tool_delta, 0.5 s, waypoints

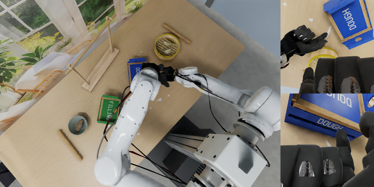R 101 1037 353, -90 -6 44, 5 -100 -4, 24, tips -5 -135 176, 1 -179 181, 3 -140 115, 13 -136 104, 23 -130 90. L 90 864 246, 39 86 -32, -19 42 89, 88, tips -68 99 180, -67 214 181, -9 137 114, 2 136 103, 13 133 91. Camera 1130, 1 98 20, 100 -1 0

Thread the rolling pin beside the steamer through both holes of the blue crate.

R465531470506525474503t500500500i500500500r500500500l500500500 L513492523486520536502t500500500i500500500
